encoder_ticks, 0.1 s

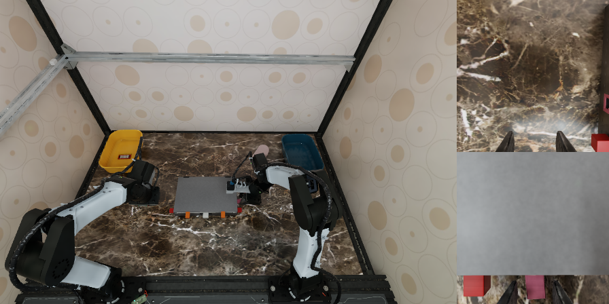R joints 17 109 65 -37 -26 -72, 324 -131 27, 0 47 -88, 100 0 0, 32. L joints -16 84 49 -35 -6 -15, 306 233 73, 36 0 -93, 0 -100 0, 35. Camera -129 -50 875, 65 -2 -76, -1 -100 2
2236,3293,2789,1628,1750,1232,32,1861,3009,2610,1654,1981,1874,35

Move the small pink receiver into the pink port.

2236,3293,2789,1628,1750,1232,8,1861,3009,2610,1654,1981,1874,36
